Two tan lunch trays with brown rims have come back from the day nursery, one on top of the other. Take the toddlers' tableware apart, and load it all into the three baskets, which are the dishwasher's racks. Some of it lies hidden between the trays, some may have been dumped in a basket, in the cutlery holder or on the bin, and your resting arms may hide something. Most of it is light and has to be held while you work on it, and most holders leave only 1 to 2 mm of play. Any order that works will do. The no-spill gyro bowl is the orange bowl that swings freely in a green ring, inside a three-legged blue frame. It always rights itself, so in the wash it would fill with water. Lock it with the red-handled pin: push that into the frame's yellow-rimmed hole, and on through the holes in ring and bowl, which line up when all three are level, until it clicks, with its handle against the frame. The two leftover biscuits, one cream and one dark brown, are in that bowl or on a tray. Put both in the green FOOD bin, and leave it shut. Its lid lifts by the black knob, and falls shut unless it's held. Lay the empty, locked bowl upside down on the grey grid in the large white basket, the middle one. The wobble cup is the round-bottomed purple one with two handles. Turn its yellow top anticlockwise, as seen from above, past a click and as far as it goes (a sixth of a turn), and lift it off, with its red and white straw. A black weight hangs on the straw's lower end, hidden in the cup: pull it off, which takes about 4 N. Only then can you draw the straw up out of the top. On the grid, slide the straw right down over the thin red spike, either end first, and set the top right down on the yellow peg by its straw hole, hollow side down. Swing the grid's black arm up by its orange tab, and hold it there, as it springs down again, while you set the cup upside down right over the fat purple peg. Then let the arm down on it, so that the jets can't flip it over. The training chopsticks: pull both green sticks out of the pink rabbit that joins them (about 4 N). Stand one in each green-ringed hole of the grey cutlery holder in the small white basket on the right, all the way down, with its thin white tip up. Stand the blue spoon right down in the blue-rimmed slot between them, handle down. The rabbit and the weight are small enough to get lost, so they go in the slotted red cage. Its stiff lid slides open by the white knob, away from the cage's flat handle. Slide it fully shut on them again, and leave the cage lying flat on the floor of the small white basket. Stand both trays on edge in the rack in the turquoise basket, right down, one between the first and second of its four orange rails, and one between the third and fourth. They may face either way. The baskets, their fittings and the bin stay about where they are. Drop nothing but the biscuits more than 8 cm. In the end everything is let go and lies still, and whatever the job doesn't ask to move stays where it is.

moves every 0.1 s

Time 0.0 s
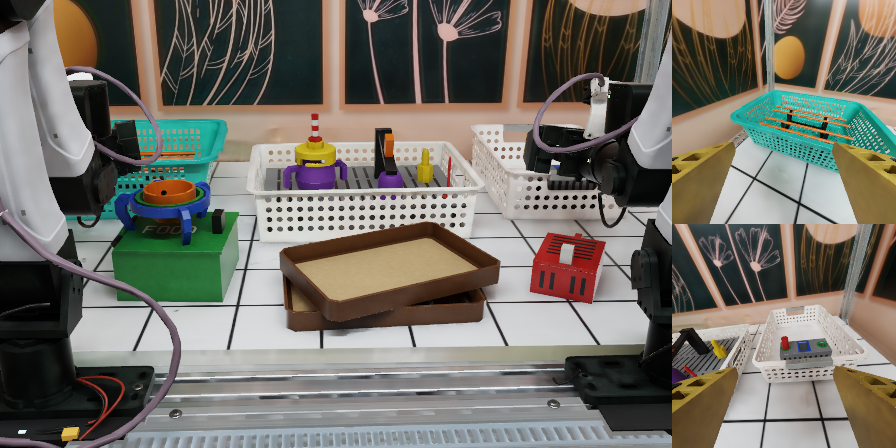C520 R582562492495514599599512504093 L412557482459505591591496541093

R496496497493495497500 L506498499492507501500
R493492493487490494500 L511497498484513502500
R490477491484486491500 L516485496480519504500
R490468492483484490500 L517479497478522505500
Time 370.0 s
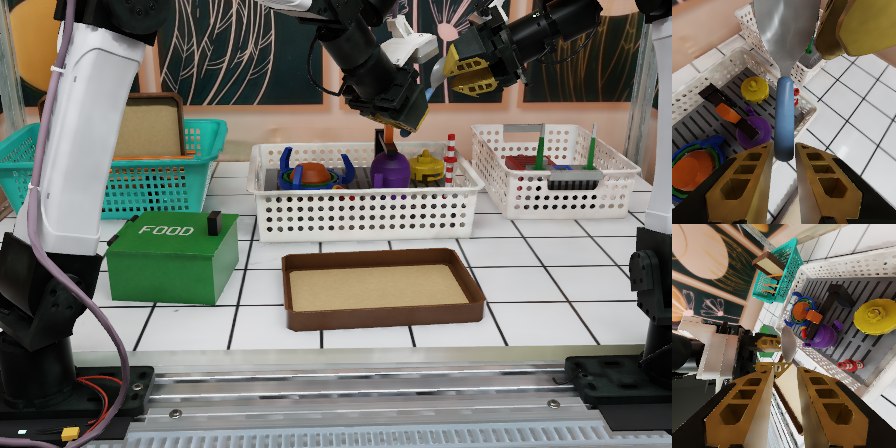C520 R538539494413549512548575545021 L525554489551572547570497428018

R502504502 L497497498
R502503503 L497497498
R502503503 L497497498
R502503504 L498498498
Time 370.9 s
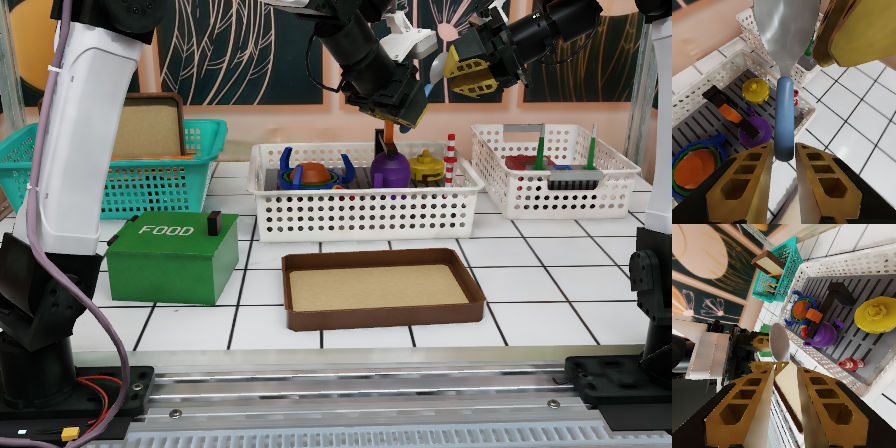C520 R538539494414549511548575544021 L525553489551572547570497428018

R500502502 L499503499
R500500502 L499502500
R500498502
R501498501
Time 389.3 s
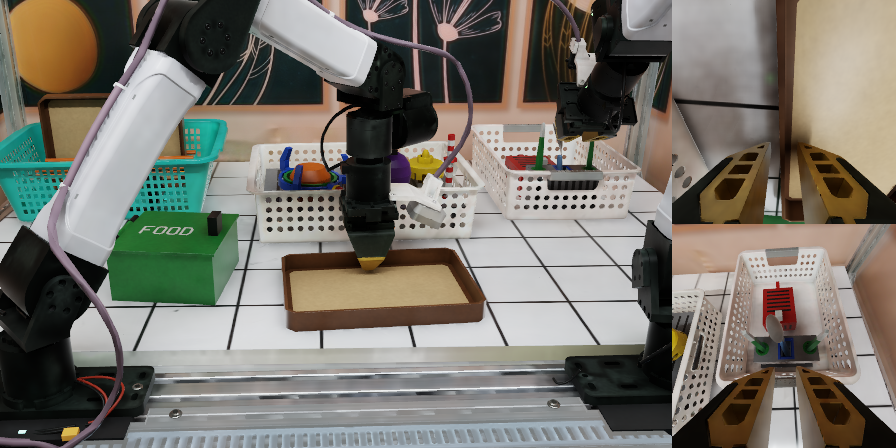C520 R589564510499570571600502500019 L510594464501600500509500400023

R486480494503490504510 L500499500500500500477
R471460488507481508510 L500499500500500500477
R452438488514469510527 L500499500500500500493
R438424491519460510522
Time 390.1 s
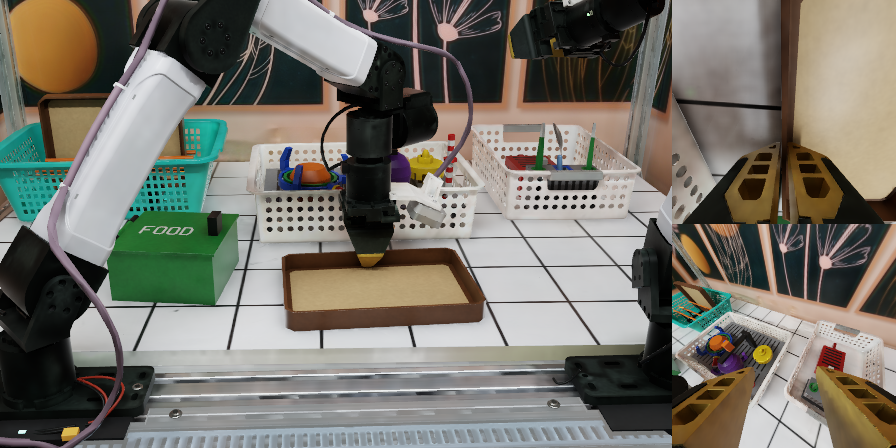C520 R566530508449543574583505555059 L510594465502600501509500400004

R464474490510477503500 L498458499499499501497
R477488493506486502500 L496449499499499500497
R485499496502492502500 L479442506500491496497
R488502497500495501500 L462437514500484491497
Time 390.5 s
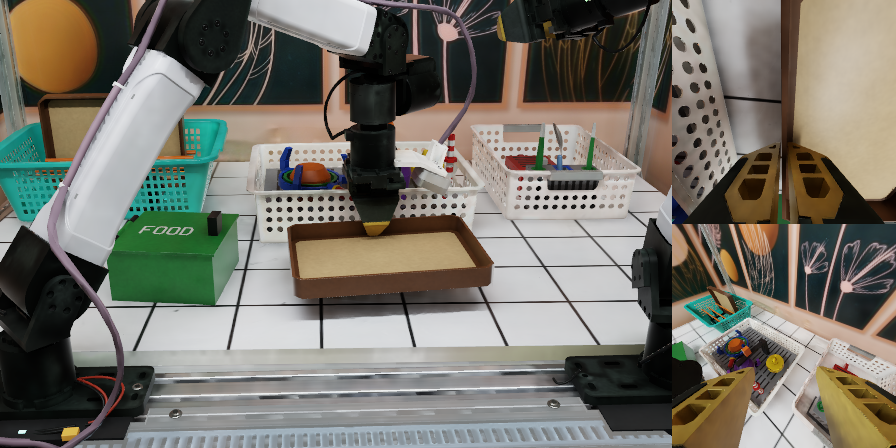C520 R561524506439538570576503565059 L512584467503600502510502401004

R490502498500496501500 L447429525503479487497
R491503499500496501500 L444423529507478482497
R493503499500497501500 L444428526510484483497
R496503500 L447436522512489484497
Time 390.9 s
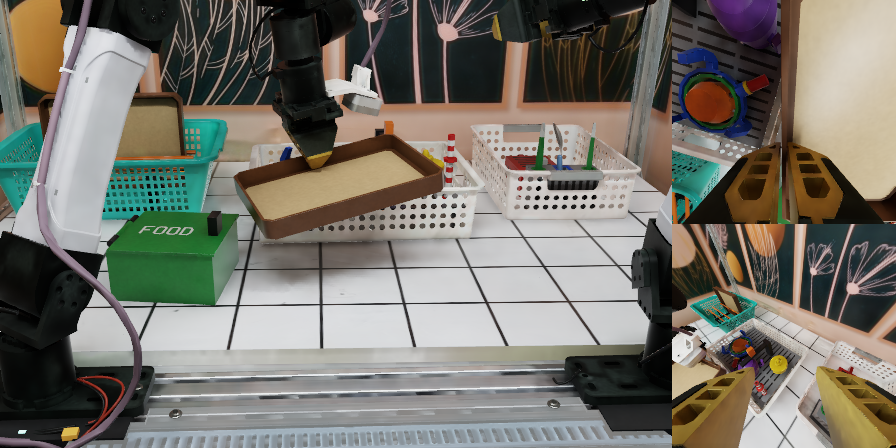C520 R559524505436537568574503567059 L490563482515598514537508407004

R498503501 L450443525517496488497
R499504502 L449445528521501490497
R500504502 L449445534527506495497
R500505501 L448443539532509498497
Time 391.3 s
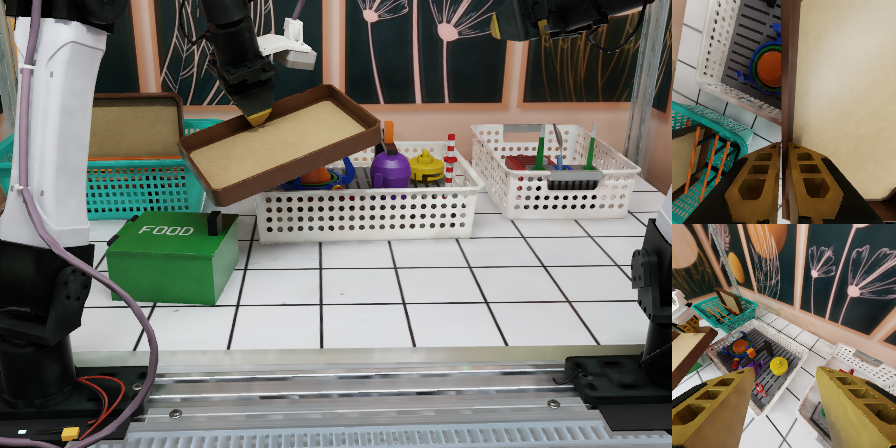C520 R558523506436536568573502568059 L470551491518594530544519412004

R500505501 L447443541535512504497
R500506501 L445442543538514509497
R500506501 L443440545540515516497
R501506500 L440436545542516522497
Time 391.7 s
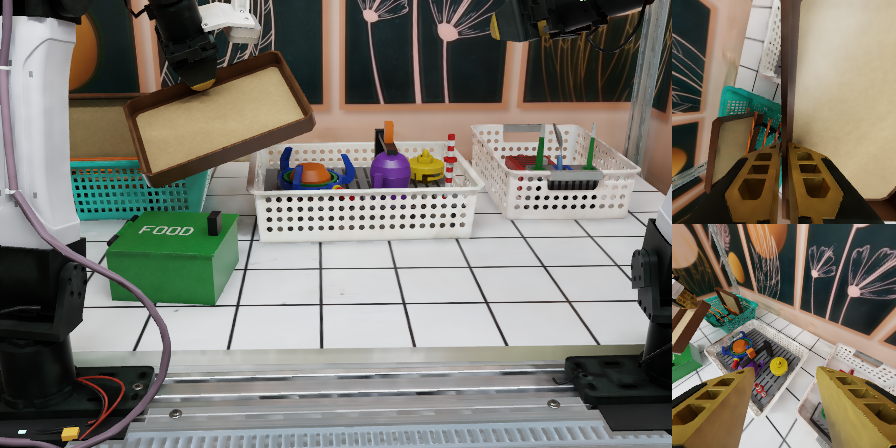C520 R558524506436536568573503568059 L450541503514584552533545417004

R501505500 L439433546543514526497
R501502500 L438429547544513529497
L436432549544509527497
L435434550544505525497
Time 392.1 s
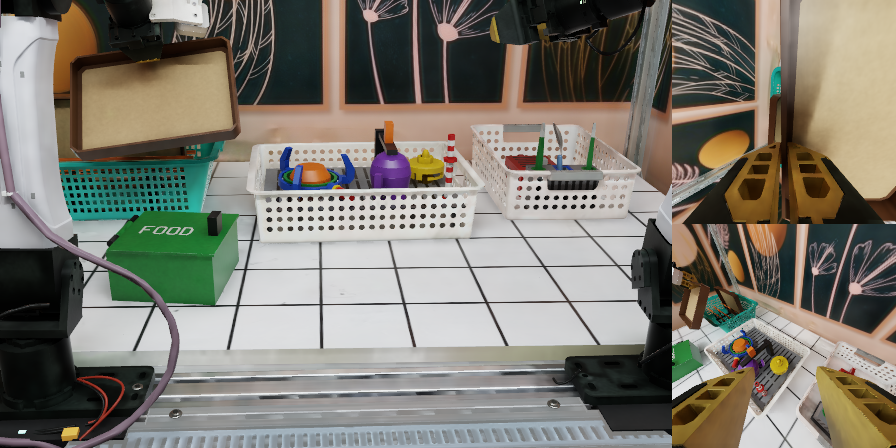C520 R558525506436537567573503568059 L429532516503568573513573433004

L433446549542501519497
L434455548540499514497
L455478538533500509497
L477500529525503506497
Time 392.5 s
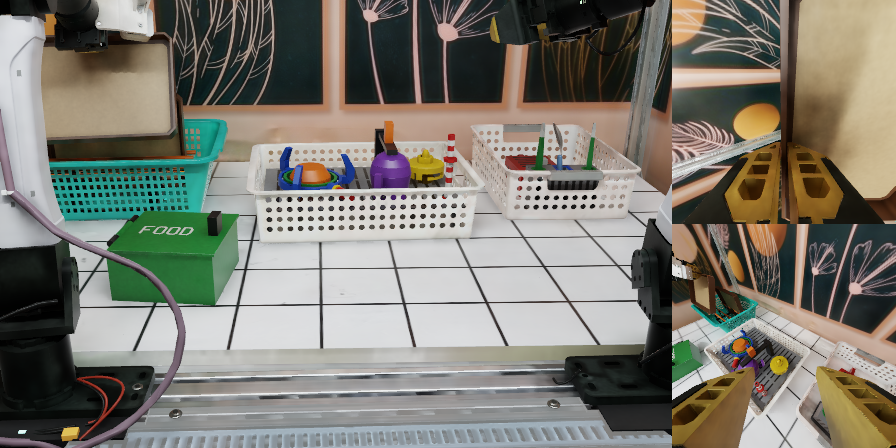C520 R558525506436537567573503568059 L408529525491548587507587452004

L497512518517505504497
L506509514515506504497
L507490512515505504497
L507477511516504504497
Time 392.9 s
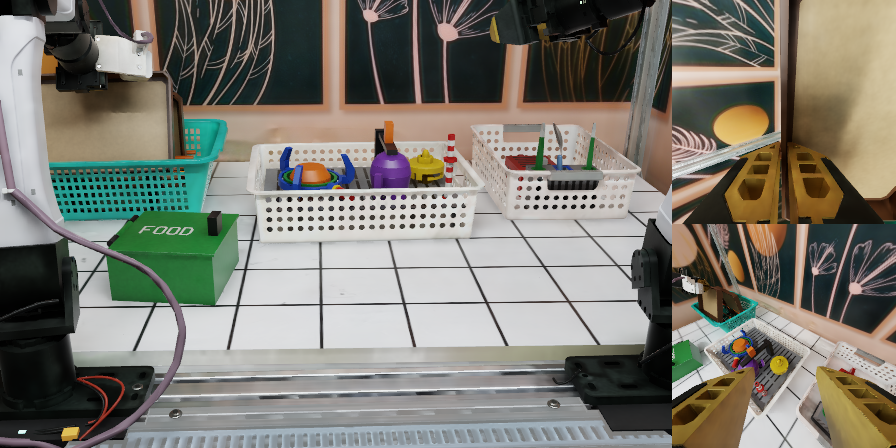C520 R558525506436537567573503568059 L406543527491547588506588453004

L506469511515504503497
L505470509514504503497
L505474508512504503497
L506475507512504503497
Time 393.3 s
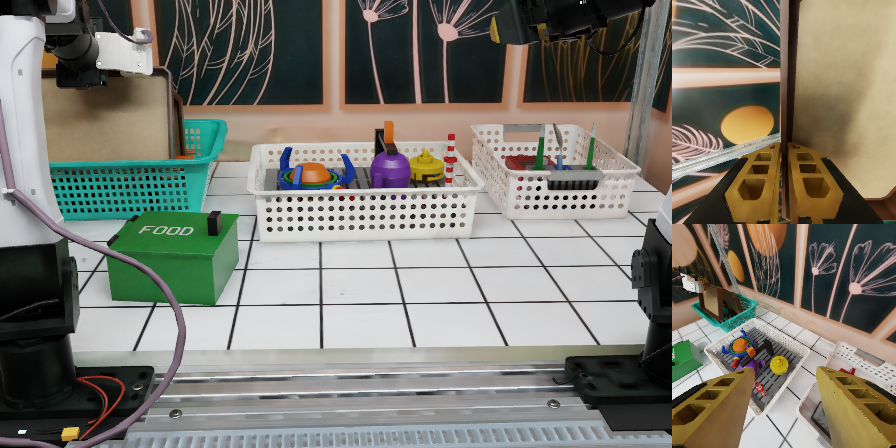C520 R558525506436537567573503568059 L407541528492543590504590457004

L505477506511503502497
L503479505509502502497
L502480504507501501497
L502483502506500501497
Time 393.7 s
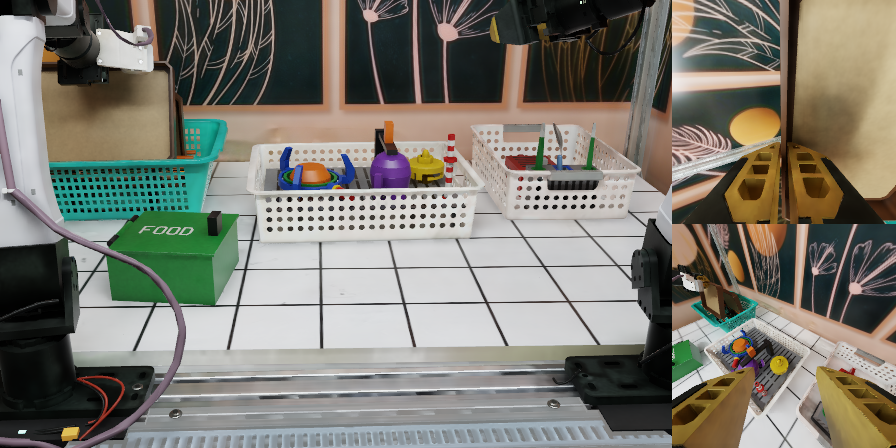C520 R558525506436537567573503568059 L407539530493538592503592462004

L501486501504500501497
L501489500503500501497
L501492499
L501493499
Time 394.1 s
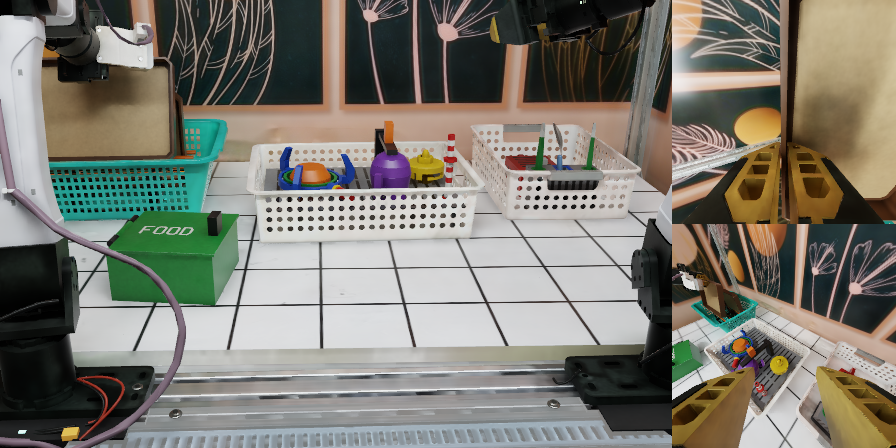C520 R558525506436537567573503568059 L407537530493536593502593464004

L501493498
L501494498
L500495499
L500498499
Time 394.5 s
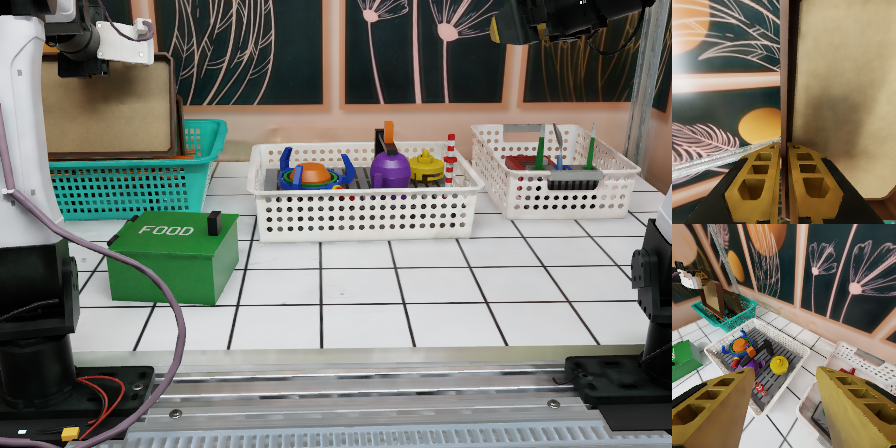C520 R558525506436537567573503568059 L408535530493535593502594465004

hold
L499502500
L499502500
L499502500
L499502500
L499502500
hold
L499509501
L499516503499500500497
L499520503
L499525503
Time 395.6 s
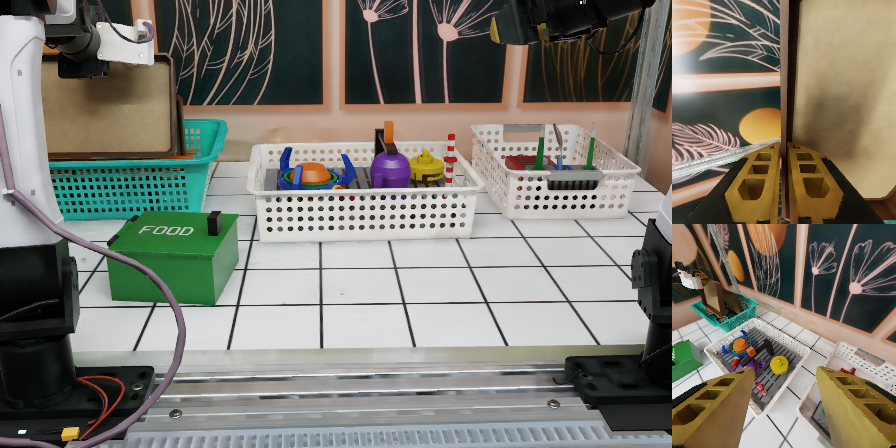C520 R558525506436537567573503568059 L408536530493534594501594466004

L499528503
L499528503
L499524504
L499522504
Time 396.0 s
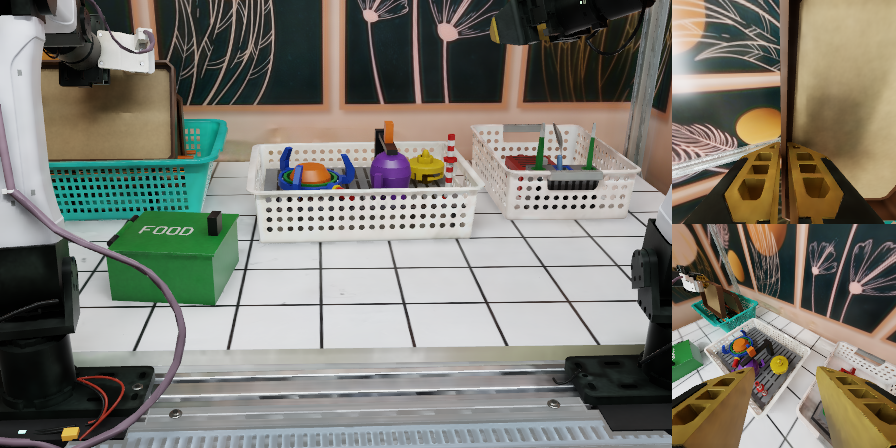C520 R558525506436537567573503568059 L408538529493534594501594466004

L500521507
L501523510498501499497
L500525512497501499497
L500527513497501499497
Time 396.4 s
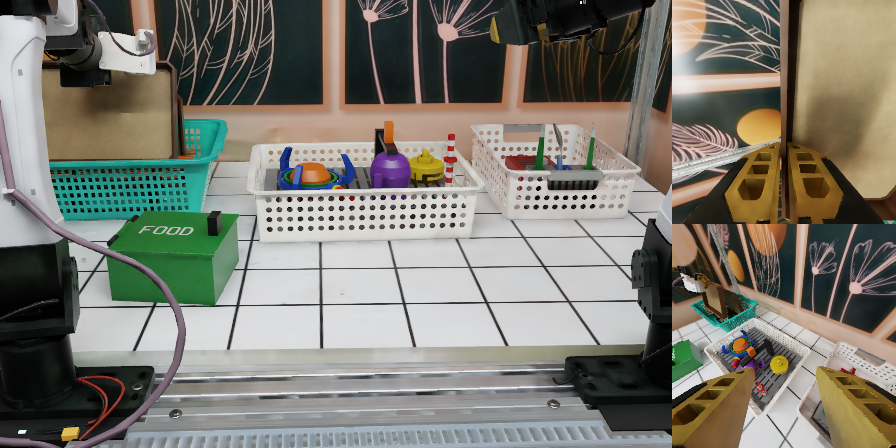C520 R558525506436537567573503568059 L408539530493533594501594467004

L499524512
L500518511500501499497
L499513508503500500497
L498513506505500500497
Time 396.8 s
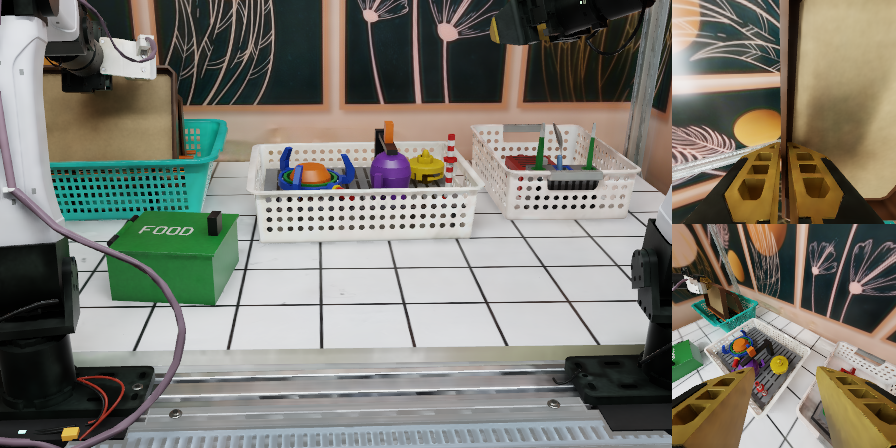C520 R558525506436537567573503568059 L408540531493532595501595468004

L498516499507500500497
L499520493508500500497
L500516489510500500497
L500510486512500500497
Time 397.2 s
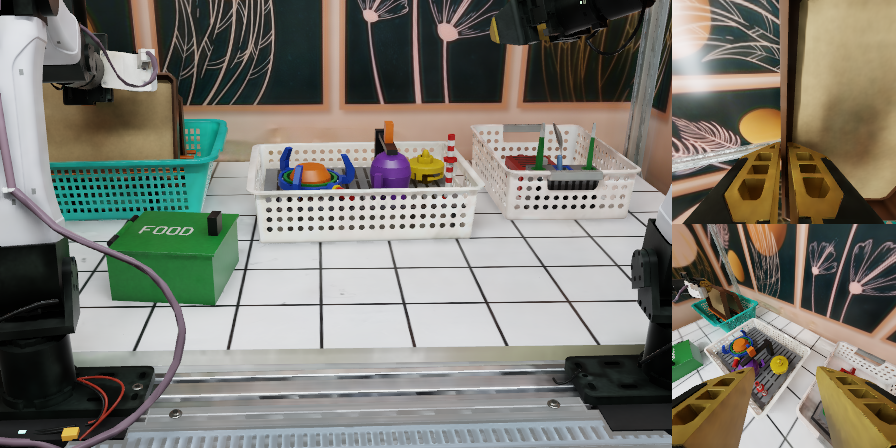C520 R558525506436537567573503568059 L408542530493524597500597476004

L499509485512500500497
L499510486511500499497
L499509488509501499497
L499508490507501499497
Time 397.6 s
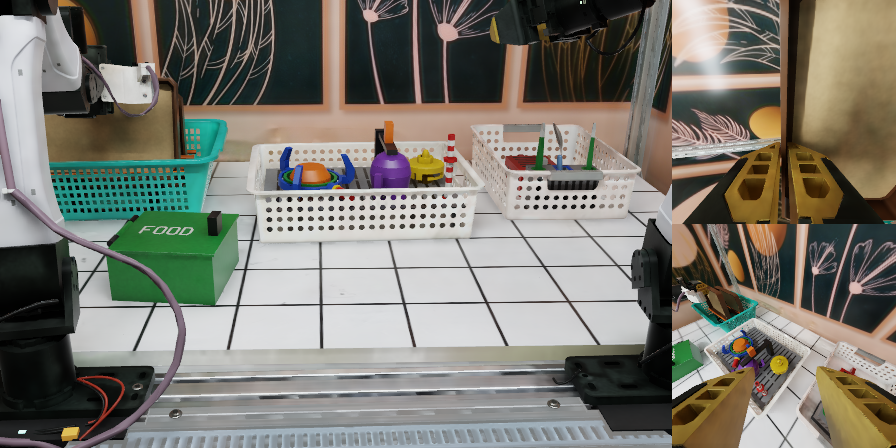C520 R558525506436537567573503568059 L409543525493511599498599489004

L499508491506501498497
L499508491506501498497
L498508491506501498497
L498509491506501498497
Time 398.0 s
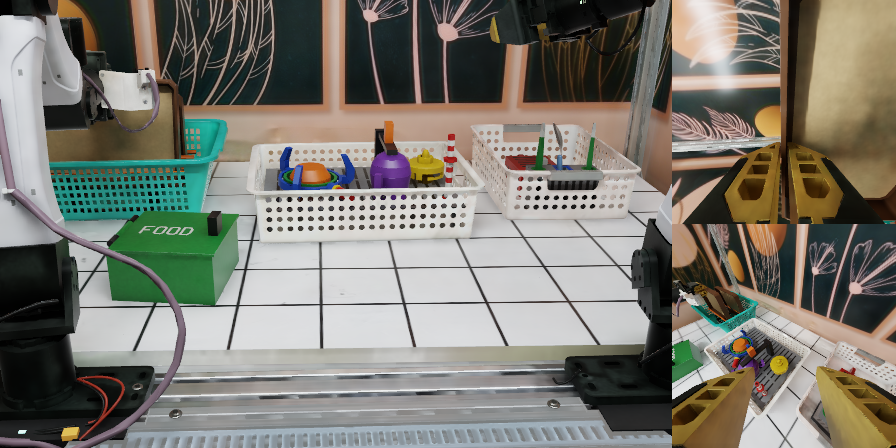C520 R558525506436537567573503568059 L410543523493505600497600495004

L497509493504501497497
L497510496502501497497
L496510498501501497497
L496511499500500497497
